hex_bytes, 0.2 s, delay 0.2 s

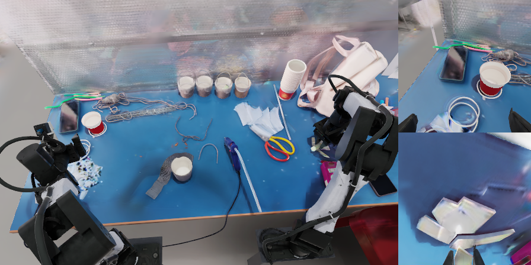R 441 797 457, -2 100 -5, 49 -3 -87, 16. L -453 674 405, -31 37 88, 94 -1 33, 88. Camera 828, -1 84 54, 100 1 0

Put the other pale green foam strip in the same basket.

80A7FD80380680E800DBA8008008008008008000C6
